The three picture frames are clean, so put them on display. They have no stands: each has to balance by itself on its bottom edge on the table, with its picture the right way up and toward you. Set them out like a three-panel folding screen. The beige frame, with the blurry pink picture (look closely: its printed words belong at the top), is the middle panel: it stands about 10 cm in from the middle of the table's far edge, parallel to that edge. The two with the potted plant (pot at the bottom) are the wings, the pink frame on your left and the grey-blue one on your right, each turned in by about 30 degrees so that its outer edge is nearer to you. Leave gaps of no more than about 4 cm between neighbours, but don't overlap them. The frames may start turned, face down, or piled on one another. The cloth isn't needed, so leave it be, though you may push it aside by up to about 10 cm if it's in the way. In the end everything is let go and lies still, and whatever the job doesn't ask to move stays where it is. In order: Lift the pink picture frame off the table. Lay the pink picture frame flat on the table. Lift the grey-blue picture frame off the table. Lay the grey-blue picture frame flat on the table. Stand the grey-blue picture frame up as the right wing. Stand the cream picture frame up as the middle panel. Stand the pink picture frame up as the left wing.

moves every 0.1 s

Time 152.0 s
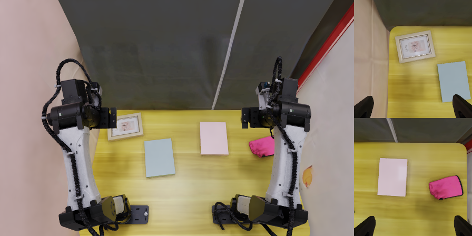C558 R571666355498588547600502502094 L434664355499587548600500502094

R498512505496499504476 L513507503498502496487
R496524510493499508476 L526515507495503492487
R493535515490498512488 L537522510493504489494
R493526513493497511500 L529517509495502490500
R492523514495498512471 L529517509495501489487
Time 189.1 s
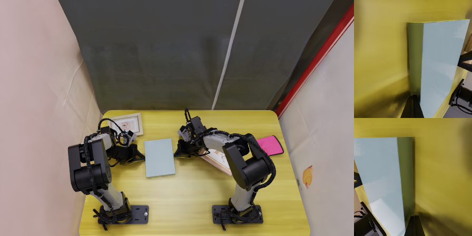C558 R498735346435575492575566508000 L464736343571570507569428509000

R485492499501496508500 L508495496500499496500
R485492499501496508500 L509495496500500495500
R483490499502495509500 L510493495500500494500
R480488499502495510500 L512492495500500493500
R478486498502494512500 L514491495500500492500
R478486498502494512500 L514491495500500492500
R478486498502494512500 L514491495500500492500
R478486499502494512500 L514491495500500492500
R479486498502494511500 L513491495500500492500
R479486499502494512500 L513491495500500492500
R479486499502494512500 L514491495500501492500
R478486498502494512500 L514491495500501492500
R479486498502494511500 L514491495500501492500
R479486499502494512500 L513491495500500492500
R485495499501496508500 L509496496500500495500
R490502500501497505500 L505500496500500498500
R493506500501498504500 L502503497500500499500
R494506500501499503500 L501503497500500500500
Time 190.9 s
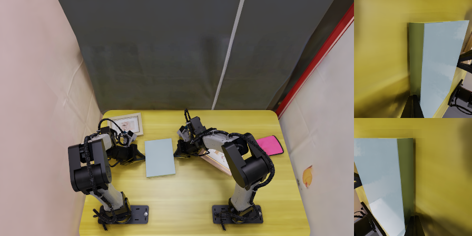C558 R498736346435575492575566508000 L464736344572569508569428510000

R496505500501499502500 L501504497
R492499499501498504500 L504502496500500499500
R489497498501497506500 L506500495499500497500
R487495498501496507500 L508498494499500496500
R485493498501495508500 L510497494499500495500
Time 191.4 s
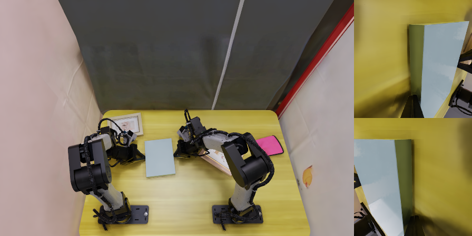C558 R498736346435575492575566508000 L464737344571570509569428509000

R483491498502495509500 L511496493498501494500
R480489497502494511500 L513494493498501493500
R478487497502493512500 L515493493498501491500
R477487497502493512500 L515493493498501491500
R477487497502493512500 L515493493498501491500
R477487497502493512500 L515493493498501491500
R478487497502493512500 L515493493498501491500
R478487497502493512500 L515493493498501491500
R477487497502493512500 L515493493498501491500
R477487497502493512500 L515493493498501491500
R478487497502493512500 L515493493498501491500
R478487497502493512500 L515493493498501491500
R476486497502493513500 L518481492498501496500
R474485497502493513500 L521468492497502501500
R475486497502493513500 L524459492497503508500
R475487497502493512500 L527452493496503510500
R477488497502493512500 L532453492494502511500
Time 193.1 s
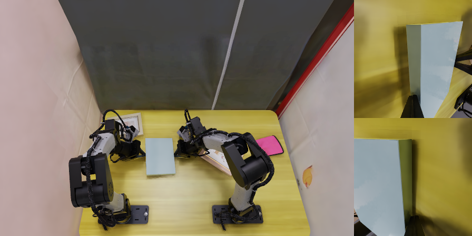C558 R498736346435575492575566507000 L465728345557582508582442506000

R478489497502494511500 L534458492492500511500
R480490498502494510500 L537464491491499510500
R481492498502494509500 L539468492492498510500
R484494498502495508500 L540473493492498510500
R486496498502496506500 L542477493493498511500
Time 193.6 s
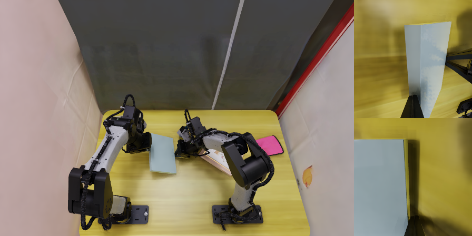C558 R498736346434575492575566507000 L472715346531595504595468508000

R488498498502496505500 L543482494493498509500
R490499499501497504500 L540490494492497509500
R492501499501497503500 L535498495492496510500
R494502499501498502500 L528503495493496513500
R496503499 L519508495493496515500
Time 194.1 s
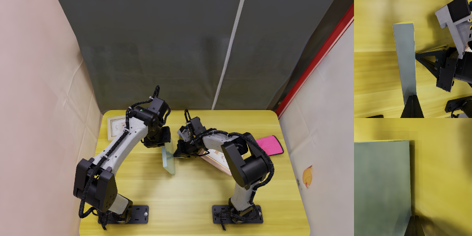C558 R498736346434575492575566507000 L489706347523597502597477507000

R497504499500499501500 L508510496494495518500
R499505499 L498510495495494519500
R502506499500499500500 L493510495496494520500
R502506499 L489508496496495518500
R502506498 L487507496497496516500
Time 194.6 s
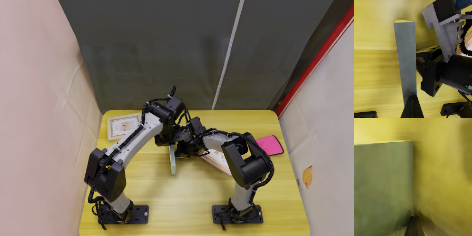C558 R498736346434575492575566507000 L495705347514599500599486509000

R501506497 L487506496497496514500
R501506497500499499500 L488505497499497512500
R502507497 L489504497499498511500
R502507498 L490502498500498510500
R502507498 L490499498499498509500
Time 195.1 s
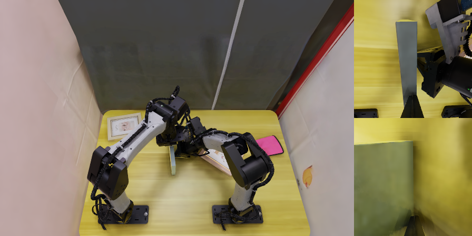C558 R498736346434575492575566507000 L495705347509600500599491511000

R502507497 L489496498500498509500
R502507497 L489493499500499508500
R502507497 L490490501501499507500
R502507497 L491489503502499506500
R502507497 L491490503502499506500
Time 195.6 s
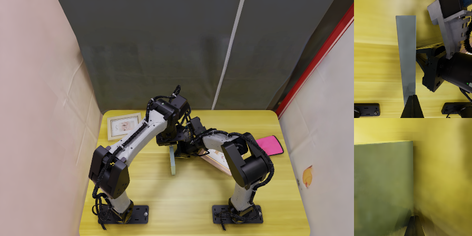C558 R498736346434575492575566507000 L495703346507600498599493512000

R502507497 L490493502502499506540
R502506497 L490496503502499506540
R502506498 L491497503503499506540
R503506498 L491497504503499506521
R503506498 L492497504503499506513
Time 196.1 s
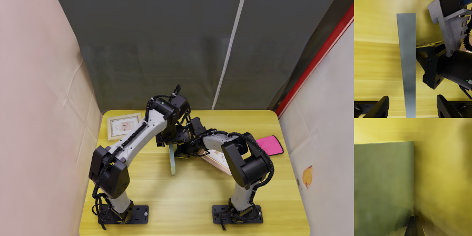C558 R497736346434574492574567508000 L495702346507600497599494512059

R503506498 L492497504503499506500
R503506498 L492497504503499506500
R503506498 L492498504503499505500
R503506498 L492498504503499505500
R503506498 L492498504503499505500
R503506498 L492498505503499505500
R503506498 L492498505503499505500
R503506498 L493498504503499505500
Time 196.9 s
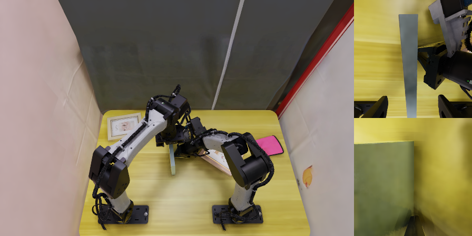C558 R497736346434574492574567508000 L494702346506600497599495512060

R503506498 L493498504503499505500
R503506498 L493498503502499504500
R502506497 L494498503502499504500
R502506498 L494498503502499504500
R503506498 L494498503502499504500
R503506498 L494498503502499504500
R503506498 L494498503502499504500
R503506498 L494498503502499504500
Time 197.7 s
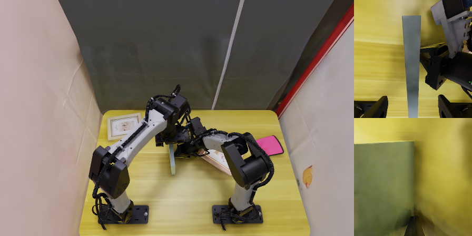C558 R497736346434574492574567509000 L494702346504600498599496512060

R503506498 L495498503502499503500
R503506498 L497499502
R503506498
R503506498
R503506498
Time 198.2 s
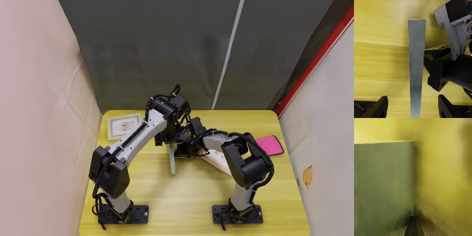C558 R497736346434574492574567509000 L493702346502600499599498513060

R503506498
R506506498 L501504500500500501500
R510505498 L501508499500500502500
R515504499 L502513499
R520502499498500497500 L502517499500501502500
R524499500498501497500 L501523500
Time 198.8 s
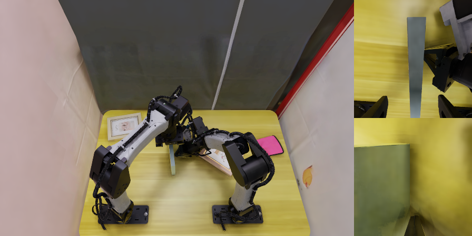C558 R499736347433574493573568510000 L493703346500600499599500512060

R524496498498501497500 L501525501
R522494496497500496500 L502523502
R519492495497500496500 L502519503
R517490494498500496500 L503515503
R515488496498500496500 L502513502
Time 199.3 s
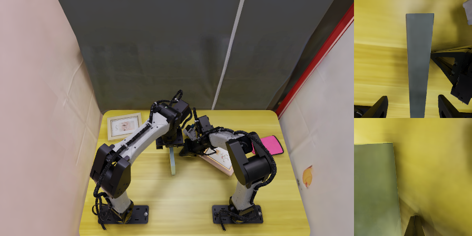C558 R505736348433574492573567509000 L493708346499600499599501512060

R514486497499500497500 L502513502
R513484499 L501513501
R512482500 L501513501
R508482501 L501511501
R505482503 L501510501
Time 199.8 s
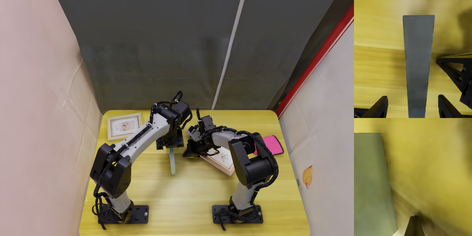C558 R508736346435575490575566507000 L493710346499600499599501512060

R502482504 L501509501
R501482505 L500509500
R501482506 L500509500500500501460
R501482506 L500509500500500501460
R501482506 L500509500500500500460
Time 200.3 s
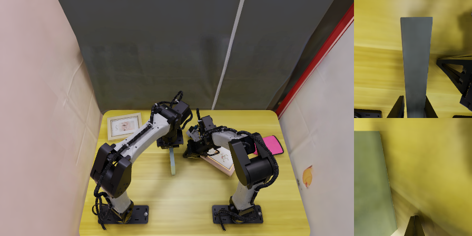C558 R509736346435575489575566507000 L493710346499600499599501512019

R501482506 L500508500500500500479
R501482506 L500508500500500500484
R500483506503501500500 L500507500500500500484
R500488506 L500507500500500500484
R500494503 L500507500
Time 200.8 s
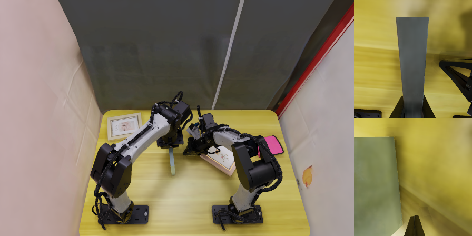C558 R509732347435576491575565508000 L493710346499600499599501512017

L500507500
L500507500
R499499502 L500507500
R499498502 L500507500
R499498502 L499507499
R499498502 L499507499
R499499502 L499507499
R499498502 L499507499
R499498502 L499507499
R499498502 L499507499
R499498502 L499507499
R499498502 L499507499
R499499502 L499507499
R499499502 L499507499
L499507499
L499507499
L499507499
L499507499
R512478502503501499500 L499489499
R524458503505501497500 L499470500
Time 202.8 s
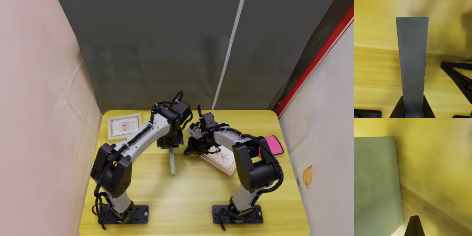C558 R511729348436576493576565508000 L493710346499600499599501512017

R532450503507502494500 L499464500502503501490
R534457499507502491500 L497461500505506502490
R535472490504501489500 L492467495505508503490
R528488487500500490500 L491473493504508503490
R530488490501501489500 L490472495506510503490
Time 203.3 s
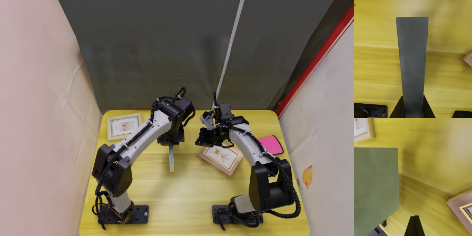C558 R522712351441581507581558511000 L493704347495600502600505507017

R532485493503501488500 L491471497509512503490
R536478496506502486500 L490469497511514503490
R530482497505501488500 L491470498511512502490
R530483495505501488500 L490473498510512503490
R533485494504502487500 L488478499509513505490
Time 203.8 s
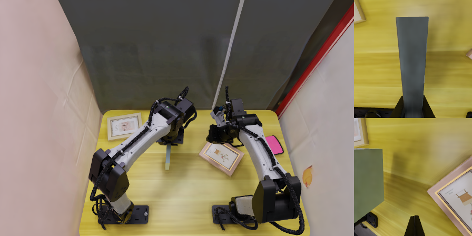C558 R534702351453586518588546512000 L492699347491599511599509495017

R538482495505503486500 L488481498509514507490
R531484496504502488500 L488483498508512506490
R531483496504501487500 L487485497507513506490
R532483495504501487500 L487487498507513507490
R537479496505502485500 L487487499508514508490
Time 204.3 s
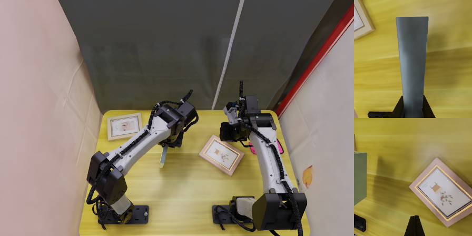C558 R546693351466590528594532509000 L489698347484597517597519482017

R531483496505502488500 L490487500508512506490
R530482495505501488500 L491487501508512506490
R532482495504502487500 L491487502509513506490
R536477496506503486500 L491488503510514507490
R529481497505502488500 L492488503509512505490
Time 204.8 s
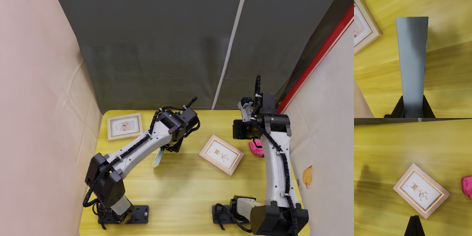C558 R559683351481590539598519506000 L487699345477595523591529470017

R529481495505502487500 L493487504509512505490
R530480495504502487500 L493488505509513506490
R535475496506504486500 L493488504510514507490
R529480497505503488500 L494488504509512505490
R517490498502501491500 L493488504510514507490
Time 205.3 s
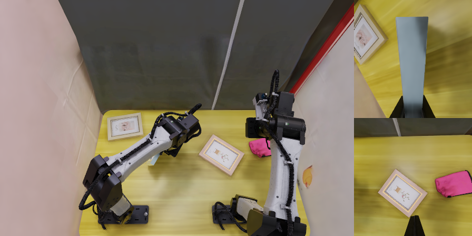C558 R570673350495588548600506501000 L486701345472591530582539459017

R508499499499499494500 L492488504511517509490
R505503501498499496500 L492490502512521512490
R504503502499499497500 L492489501513522513490
R503502503 L493489502514523512490
R503502503 L494488503515523512490
